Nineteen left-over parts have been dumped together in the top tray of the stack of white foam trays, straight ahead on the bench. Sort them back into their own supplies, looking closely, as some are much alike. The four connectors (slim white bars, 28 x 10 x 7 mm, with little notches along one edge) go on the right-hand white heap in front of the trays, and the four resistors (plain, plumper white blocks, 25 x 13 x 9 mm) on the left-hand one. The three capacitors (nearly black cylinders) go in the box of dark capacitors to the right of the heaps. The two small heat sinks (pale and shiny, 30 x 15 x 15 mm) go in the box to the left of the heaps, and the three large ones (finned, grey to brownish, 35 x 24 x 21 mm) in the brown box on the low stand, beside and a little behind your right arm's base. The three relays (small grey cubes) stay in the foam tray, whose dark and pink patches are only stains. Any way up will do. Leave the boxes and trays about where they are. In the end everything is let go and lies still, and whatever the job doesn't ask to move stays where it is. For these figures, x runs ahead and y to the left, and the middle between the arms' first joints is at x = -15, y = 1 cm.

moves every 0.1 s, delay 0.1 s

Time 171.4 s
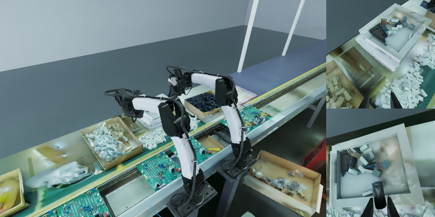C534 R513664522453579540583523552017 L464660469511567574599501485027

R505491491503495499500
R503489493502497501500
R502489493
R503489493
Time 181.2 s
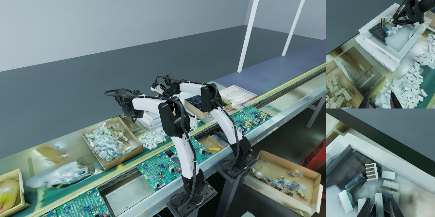C534 R489679530435569531537493593025 L464660469511567574599500485027

R501499500499503499500
R501499500499503499500
R500499500500503499495
R501500500500503499495
R501501500499502499490
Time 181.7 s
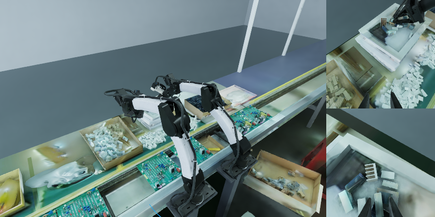C534 R489679531435569532538492592021 L464660469511567574599500485027

R501500500499502500490
R501499500500501500492
R501498500500501500495
R501484500503500502500
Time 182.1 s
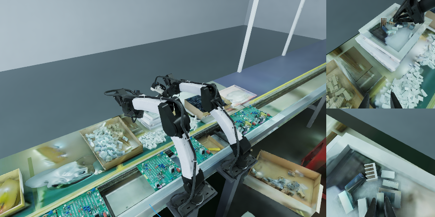C534 R489679530436570533539493592010 L464660469511567574599500485027

R501471500504500503500
R501457499506500505500
R502442498508500506500
R508439495508500505500
R513442493506500504500
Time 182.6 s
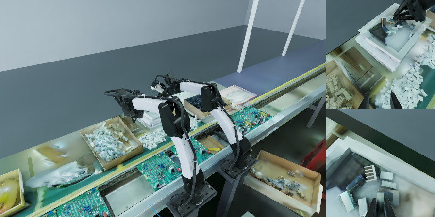C534 R489673531435567535540491591010 L464660469511567574599500485027

R528457487502499499500
R542475482498499494500
R549486480496498491500
R554487484496499491500
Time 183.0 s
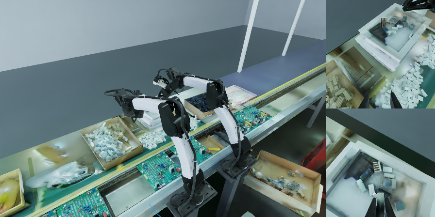C534 R497666524439573532539493592010 L464660469511567574599500485027

R548486487498499493500
R541485488500498495500
R529488490501498497500
R523491492
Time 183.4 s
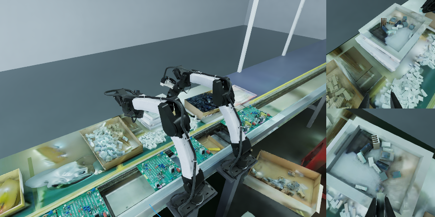C534 R510665520445579529539494592010 L464660469511567574599500485027

R516492495
R512490497
R509486499503498501500
R508484500503499502500
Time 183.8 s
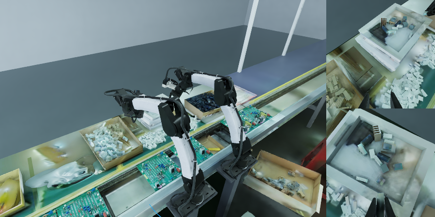C534 R512667519447580527539495592010 L464660469511567574599500485027

R508484500504499502500
R508484500503499502500
R506486500503499502500
R503491500
